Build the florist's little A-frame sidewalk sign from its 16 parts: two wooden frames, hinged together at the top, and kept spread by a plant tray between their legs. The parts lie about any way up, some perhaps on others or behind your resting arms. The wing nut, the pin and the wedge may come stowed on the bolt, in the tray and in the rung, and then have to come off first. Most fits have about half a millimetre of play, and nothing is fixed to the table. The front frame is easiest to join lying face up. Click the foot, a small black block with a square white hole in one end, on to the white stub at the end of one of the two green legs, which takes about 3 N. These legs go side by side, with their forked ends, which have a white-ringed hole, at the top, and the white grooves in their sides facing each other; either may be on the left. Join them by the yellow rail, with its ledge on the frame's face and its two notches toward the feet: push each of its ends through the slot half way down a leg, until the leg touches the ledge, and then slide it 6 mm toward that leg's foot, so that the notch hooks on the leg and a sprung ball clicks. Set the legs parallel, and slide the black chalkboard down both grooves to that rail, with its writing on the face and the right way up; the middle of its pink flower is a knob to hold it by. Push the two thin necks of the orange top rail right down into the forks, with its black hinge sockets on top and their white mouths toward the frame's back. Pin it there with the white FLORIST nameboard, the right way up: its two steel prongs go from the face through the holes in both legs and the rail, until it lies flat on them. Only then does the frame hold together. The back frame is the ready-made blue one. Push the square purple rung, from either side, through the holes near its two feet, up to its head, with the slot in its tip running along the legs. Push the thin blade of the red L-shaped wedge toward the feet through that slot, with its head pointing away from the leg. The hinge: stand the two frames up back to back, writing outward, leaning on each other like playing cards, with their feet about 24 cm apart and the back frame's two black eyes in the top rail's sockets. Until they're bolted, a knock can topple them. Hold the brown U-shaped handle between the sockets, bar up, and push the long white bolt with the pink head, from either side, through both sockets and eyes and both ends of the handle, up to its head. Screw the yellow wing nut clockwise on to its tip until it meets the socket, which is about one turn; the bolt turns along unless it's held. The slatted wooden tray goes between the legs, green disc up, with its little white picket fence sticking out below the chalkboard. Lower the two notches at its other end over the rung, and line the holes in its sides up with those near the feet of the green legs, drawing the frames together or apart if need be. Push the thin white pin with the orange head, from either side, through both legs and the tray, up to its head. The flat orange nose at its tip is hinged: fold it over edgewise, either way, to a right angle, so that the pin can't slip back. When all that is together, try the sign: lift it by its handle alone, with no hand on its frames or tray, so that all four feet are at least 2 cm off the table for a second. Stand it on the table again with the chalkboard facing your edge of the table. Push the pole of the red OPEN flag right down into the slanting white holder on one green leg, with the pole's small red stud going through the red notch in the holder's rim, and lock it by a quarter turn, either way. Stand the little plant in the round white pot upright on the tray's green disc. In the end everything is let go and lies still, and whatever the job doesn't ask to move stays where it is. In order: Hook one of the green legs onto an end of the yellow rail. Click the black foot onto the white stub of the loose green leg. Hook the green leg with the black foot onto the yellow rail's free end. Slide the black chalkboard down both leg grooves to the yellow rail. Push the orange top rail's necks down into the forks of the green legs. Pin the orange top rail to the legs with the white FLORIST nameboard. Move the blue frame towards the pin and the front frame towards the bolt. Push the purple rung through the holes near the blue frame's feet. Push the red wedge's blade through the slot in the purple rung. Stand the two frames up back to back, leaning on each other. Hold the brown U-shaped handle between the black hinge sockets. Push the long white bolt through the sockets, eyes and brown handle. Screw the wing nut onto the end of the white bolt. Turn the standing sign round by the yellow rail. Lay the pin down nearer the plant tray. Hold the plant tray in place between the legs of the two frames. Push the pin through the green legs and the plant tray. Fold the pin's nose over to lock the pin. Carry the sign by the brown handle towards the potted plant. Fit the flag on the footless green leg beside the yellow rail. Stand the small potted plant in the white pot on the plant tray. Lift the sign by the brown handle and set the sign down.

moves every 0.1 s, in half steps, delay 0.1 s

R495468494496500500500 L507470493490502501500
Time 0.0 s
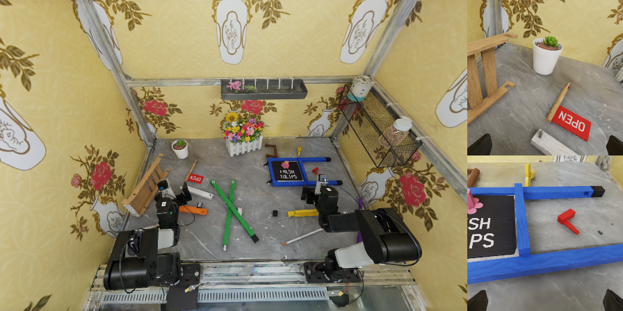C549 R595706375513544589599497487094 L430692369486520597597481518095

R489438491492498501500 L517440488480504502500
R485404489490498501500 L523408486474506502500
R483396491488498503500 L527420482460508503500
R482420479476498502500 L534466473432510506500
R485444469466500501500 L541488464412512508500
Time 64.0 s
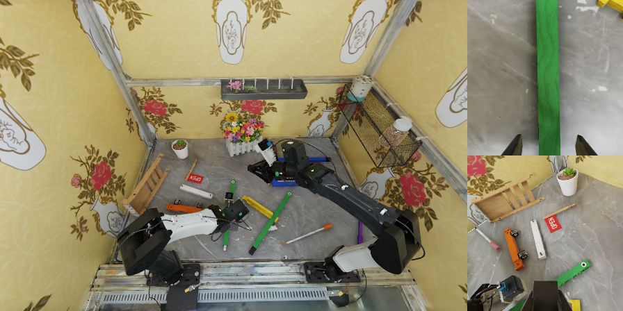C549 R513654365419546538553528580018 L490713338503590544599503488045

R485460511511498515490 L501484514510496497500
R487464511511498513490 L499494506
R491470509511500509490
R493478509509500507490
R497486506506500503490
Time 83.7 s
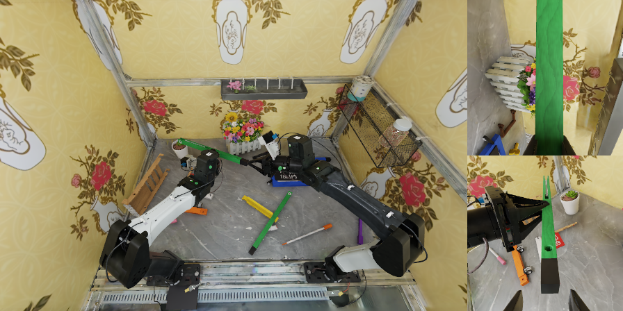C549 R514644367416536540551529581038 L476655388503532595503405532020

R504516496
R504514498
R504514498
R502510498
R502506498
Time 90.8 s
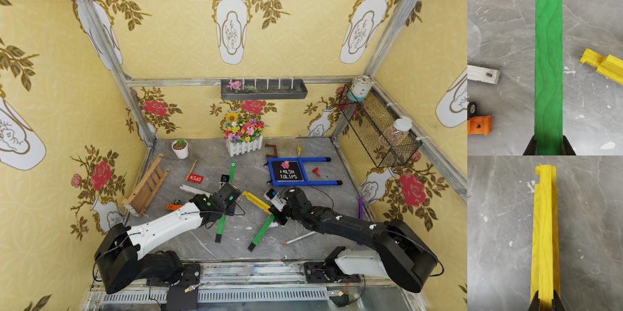C549 R537708348446572544563500578010 L489690347512581558598499482020

R502492496
R498486500
R496484502
R494482505
R495482506
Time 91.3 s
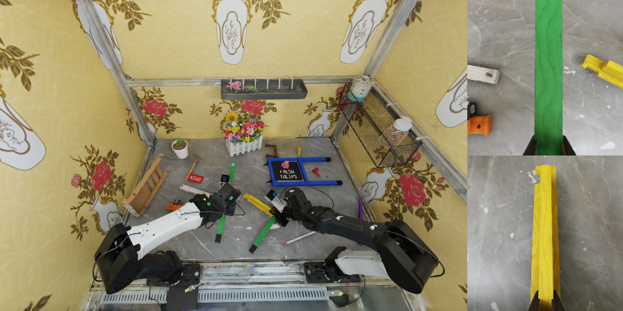C549 R538709346447574542563500578010 L489690347512581558598498482020

R494488505
R498494502
hold
hold
R490468503504478496491
R481436508507458493491
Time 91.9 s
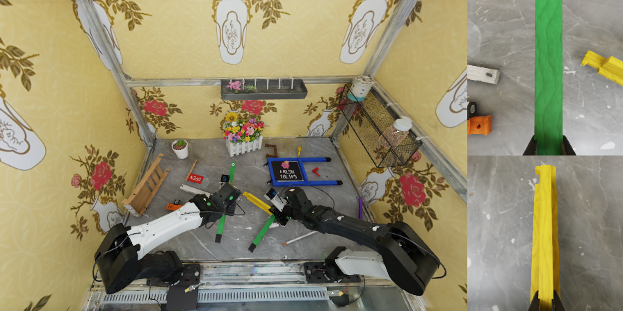C549 R537707347447573543562500578010 L489690347512581558598498482020

R474412506511442493491
R476410498513436493491
R484426477509432489491
R489434465505428488491
R495466466499446490491
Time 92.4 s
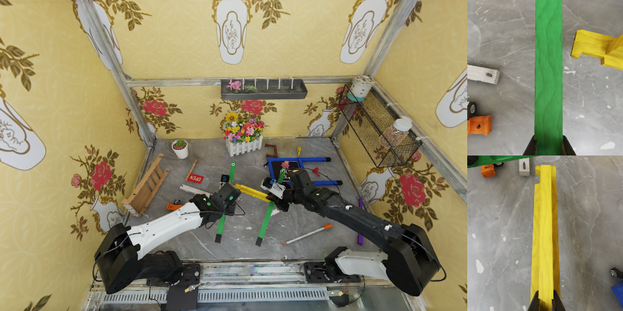C549 R532686352436569535537488592010 L489690347512581558598498482020

R499500468493462493491
R503530466487478493491
R504534472486486495491
R502526482488490497491
R501522486490492499491
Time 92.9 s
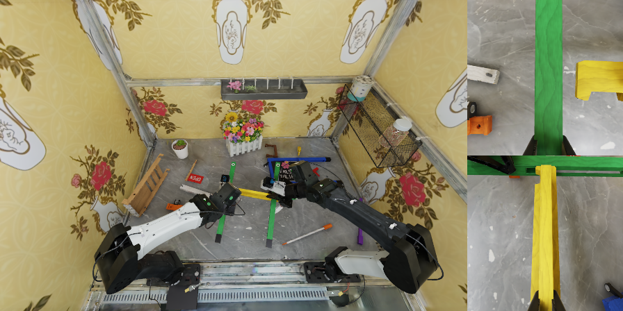C549 R531681349433570525520485597010 L489690347512581558598498482020

R501520488492496499491
R499512492494498501491
R499508494
R502508496
R502508498
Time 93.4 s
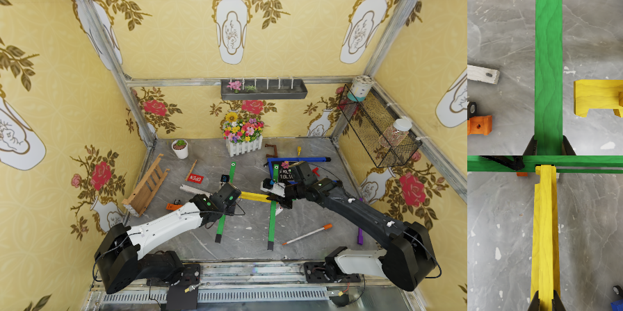C549 R531682348433571521517488598010 L489690347512581558598498482020

R502506500
hold
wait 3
L504498498
L508496495
L512496495
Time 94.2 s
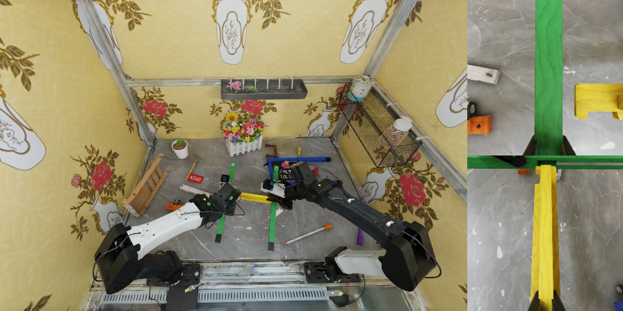C549 R531683348433571520517489598010 L489690347512581558598498482020

L514494495500500502490
L510492497
L506488499
L504484504
L504482504
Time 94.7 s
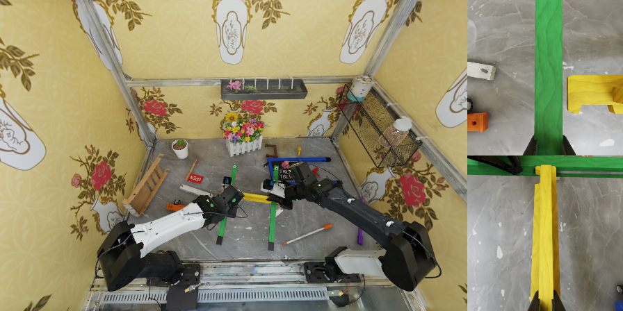C549 R531683348433571520517489598010 L490691346511582557598500482020

L504482504
L504484504
L502490502
hold
hold
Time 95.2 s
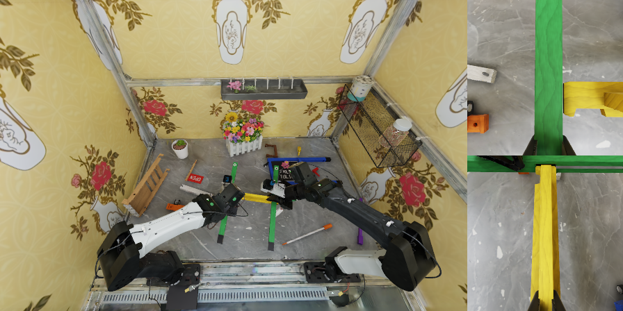C549 R531683348433571520517489598010 L491689346511581558598499482020

hold
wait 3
L502498502
hold
hold
hold
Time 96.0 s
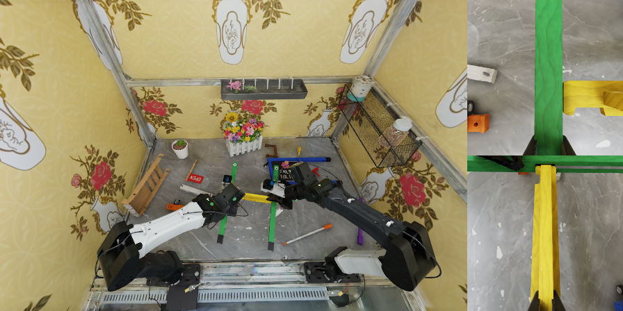C549 R531683348433571520517489598010 L491689346511581558598500482020

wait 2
L506500499
L510500497
L514500497
L514502497
L510502499
L506502499
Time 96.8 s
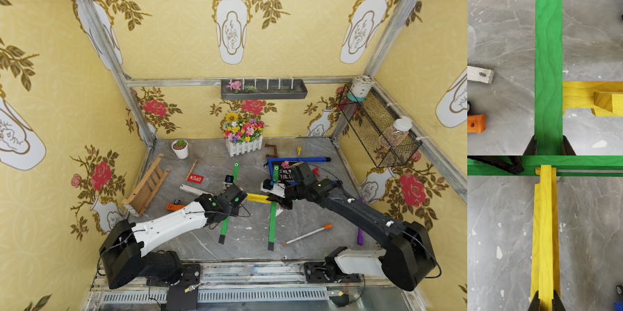C549 R531683348433571520517489598010 L493689346511581558598500482020

hold
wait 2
R496496500502498502491 L518500496500500498490
R492492501 L536496493501502494490
R488488501505496506491 L551494490501504492490
R484484501505494508491 L557492489501506490490
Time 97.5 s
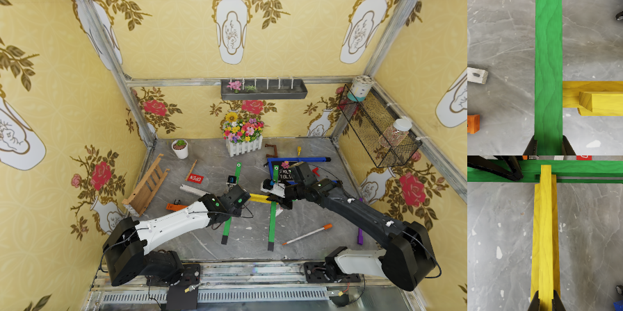C549 R531683348433571520517489598010 L495689346511581558598499482020

R486484503505496508491 L547490492499506488490
R486484503505496508491 L532492495499506490490
R486496483496490504491 L523484512503502490490
R487508461488484503491 L519476529509498489490
R487508463488484503491 L518476527509498489490
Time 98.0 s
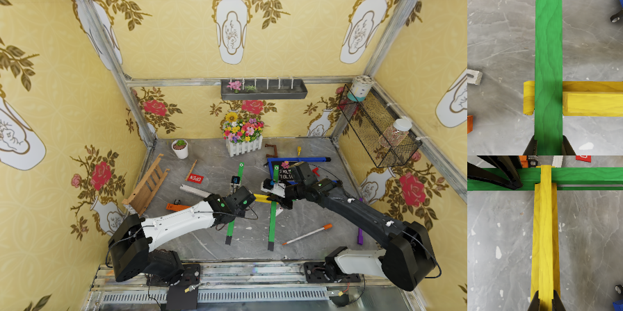C549 R532683348433571520517488598010 L498689345510580559598500483020

R487506463488486503491 L520476524509500487490
R495502484494494501491 L511488513503500494490
R502500504500502500491 L500500504498502498490
hold
L502500504
L502500504
L502498504
L502498504
L502498504
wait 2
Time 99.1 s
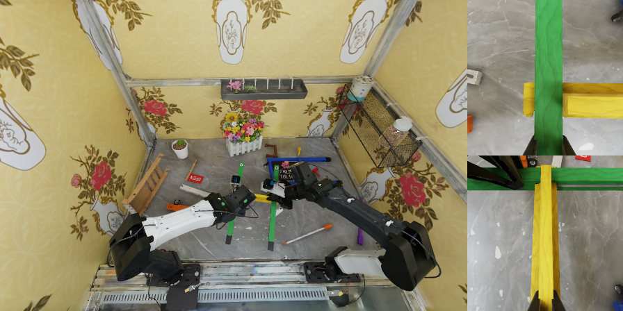C549 R532683348433571520517488598010 L498689346510581558598500483020

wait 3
R488488499503496506491 L524492498501506492490
R476476500507492511491 L544486494501510484490
R478476500507492509491 L544486494501510484490
R480476502507492509491 L540486497501510486490
R482494475495486506491 L528476520509502487490
R486510449484480503491 L520466540517494486490
R486510449484480503491 L521468538515496487490
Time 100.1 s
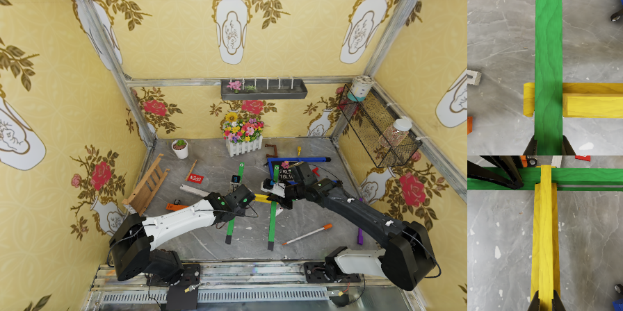C549 R532683348433571520518489598010 L498689346511581558598500482020

R486508451484480503491 L523468532515496487490
R494504478492492501491 L511486513507498493490
R504498504500502500491 L502500500500500500490
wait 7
L502500502502500500522
L502500502502500500522
L500500500502500500519
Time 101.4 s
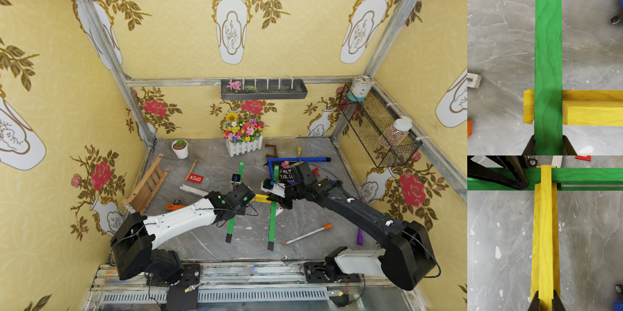C549 R532684348433572520518489598010 L499688348511581558598499482031

L496506496
R496496500 L491510493
R496496502 L491510493
R498496502 L486492481
R498496504 L483474469
R498496502 L482460459
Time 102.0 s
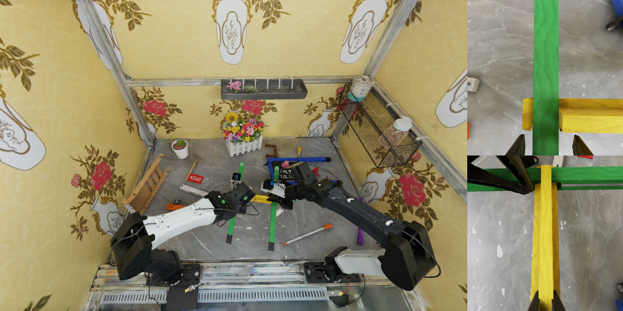C549 R532684348433572520518490598010 L499688348511580559598499482041

R498496502 L484446459
R498496502 L485458471
R498496502 L484478483
R498496502 L485494489496496502500
R498496502 L487496493
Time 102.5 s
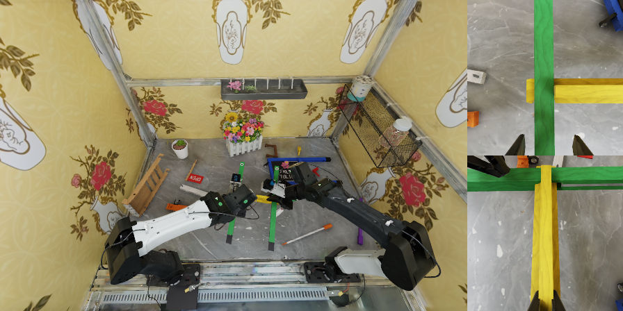C549 R532684348433572520518490598010 L499681343512580559598499481041

R498496502 L492494495
L494494495
L496494496
L498494498
L500494498
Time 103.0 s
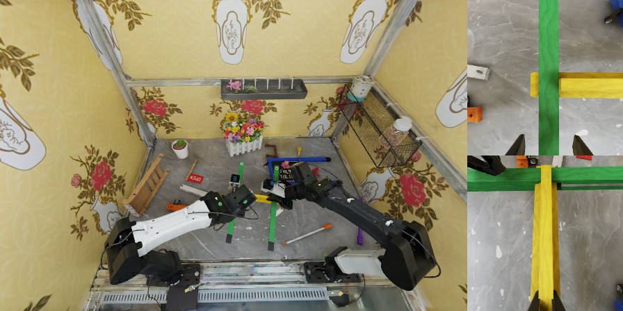C549 R532684348433572520518489598010 L498681342510581558598500482041

L500496500
hold
hold
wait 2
R495504492498520500491 L475496514496500504500
R491512487496542500491 L446492529491500509500
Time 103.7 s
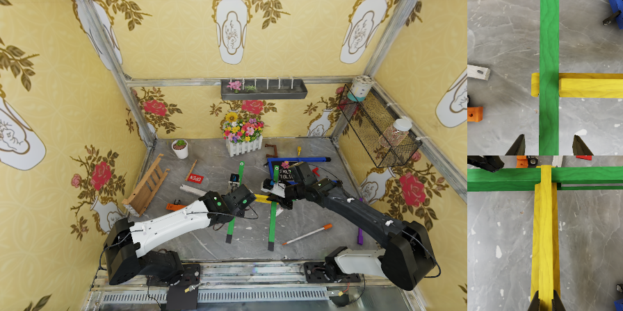C549 R532684348433572520518489598010 L497681342511581558598500482041

R492516483496562502491 L405484542485500513500
R497518486494576503491 L380476547479504514500
R502516500493594507491 L378476533479510514500
R505512510493606509491 L387480518477516512500
R509512511495614510491 L404488500477520510500
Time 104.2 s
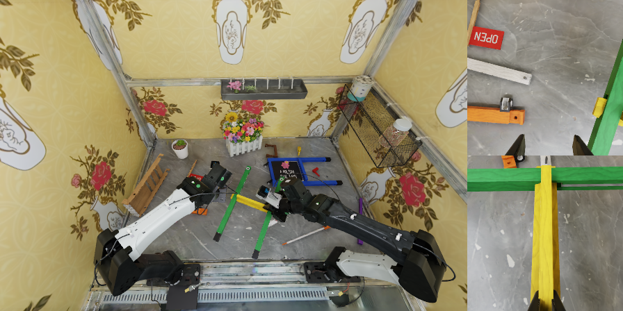C549 R527687340442574535545493589010 L476675352502585553599503490041

R515510515495618510491 L413490495479520508500
R519520516501618510491 L449496490484520503500
R521528516505616508491 L483500489488518501500
R524542518511604507491 L505504490492516501500
R522548522517592511491 L507504493494510501500
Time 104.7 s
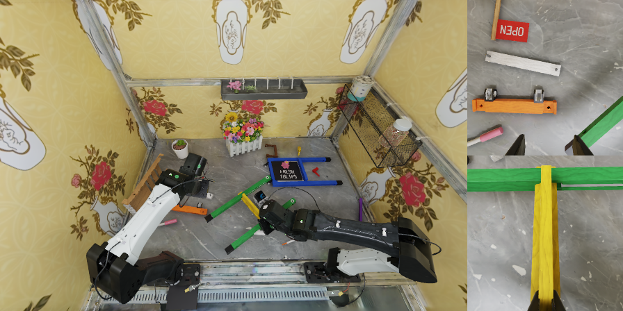C549 R524695334467577554585499553010 L462672353502589545599506485041

R528570526521580508491 L506504497496506500500
R528590524521570506491 L506504499
R528564524520552504491 L504504502
R528528524522536502491 L502504502
R522488526524524504491 L502504502
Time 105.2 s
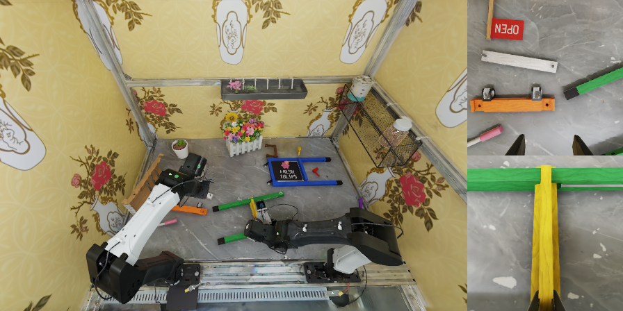C549 R525712333487578561598501520010 L463673352504590543598505481041

R524482526524518500491
R528486522522514494491
R530488521521512490491
R528488520519510490491
R524488518517510490491
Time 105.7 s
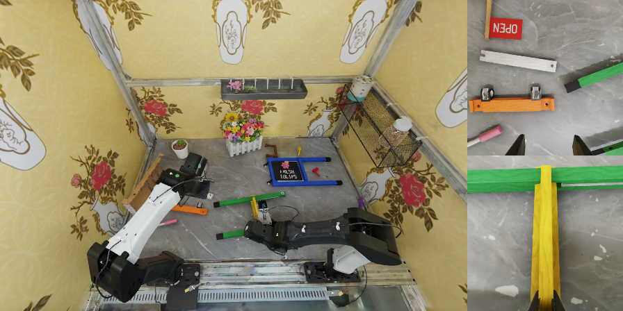C549 R525711334487575565599504515010 L463673352504590543598505481041

R519490514513508493491
R515492511511506493491
R513496509507502493491
R508498505503502494491
R506502501
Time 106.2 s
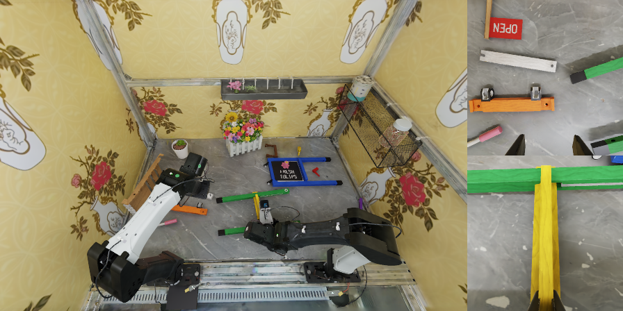C549 R527710336491571570599501511010 L463673352504590543598505481041

hold
hold
hold
hold
hold
hold
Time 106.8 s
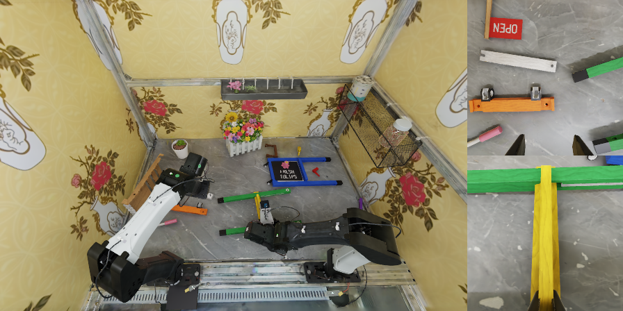C549 R528710336493570571599499511010 L463673352504590543598505481041

R496498500
R496498500
R496498500
R496506500
R494512501500498502491
R494518501
R492520501
R496524498
R500524498500498504491
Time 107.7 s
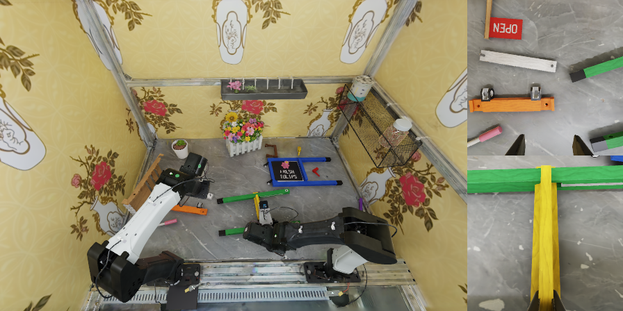C549 R527712336493570571599499511010 L463673352504590543598505481041

R502524498
R500522498
R498520498
R500516496
R502512496
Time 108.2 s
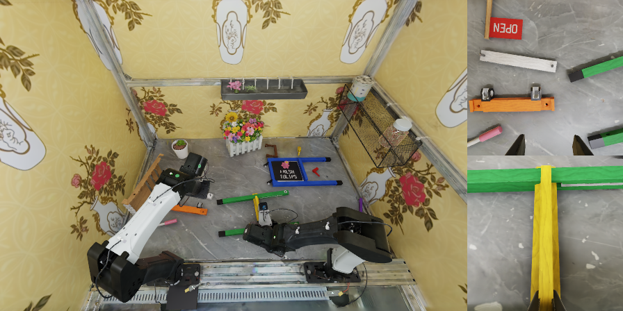C549 R527715336492570571599500511010 L463673352504590543598505481041

R504510496
R504510496
R506510495
R504508496
R502504498
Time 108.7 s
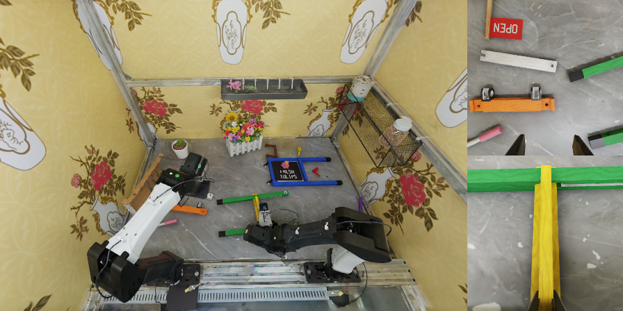C549 R527716336492570571599500511010 L463673352503590543598505481041

R500502498
hold
hold
L527526514496528502493
L554554525490556505493
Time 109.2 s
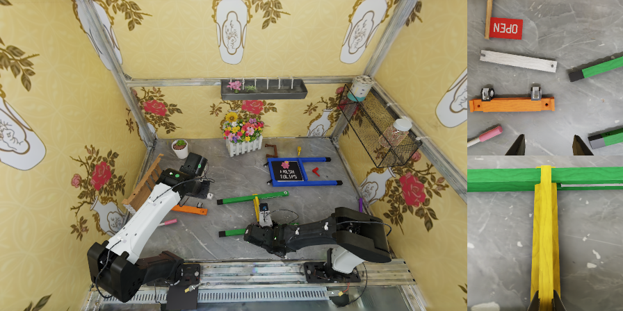C549 R527716336491570571599501511010 L463673352504590543598506480039

L577580531486580505488
L587594531486592503491
L598604522490606501485
L606610515492618497490
L605610505497620490488
